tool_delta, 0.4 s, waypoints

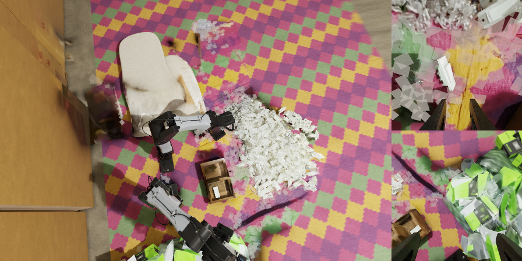R 105 979 -129, 43 88 -21, -46 1 -89, 92. L 115 1228 400, 17 98 8, 54 -3 -84, 30. Camera 1292, 0 95 32, 100 0 0

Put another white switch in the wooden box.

R500500500500500500500 L510481503505502487498
